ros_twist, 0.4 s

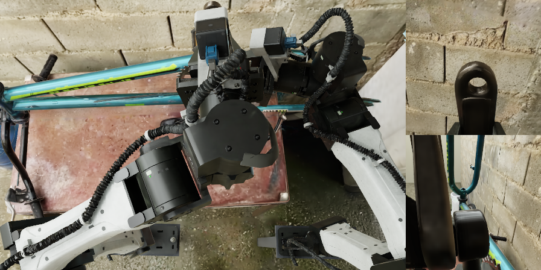R 288 29 592, 18 98 -1, 98 -18 5, 13. L 255 43 727, 100 7 -1, 7 -99 13, 22. Camera -4 51 1090, 31 2 -95, 2 -100 -1

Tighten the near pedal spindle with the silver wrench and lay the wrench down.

right_twist: {linear: {x: -0.001, y: 0.000, z: 0.000}, angular: {x: 0.00, y: 0.00, z: 0.00}}
right_gripper: {position: 0.000}
left_twist: {linear: {x: -0.002, y: 0.003, z: 0.002}, angular: {x: -0.28, y: -0.01, z: -0.06}}
left_gripper: {position: 0.000}
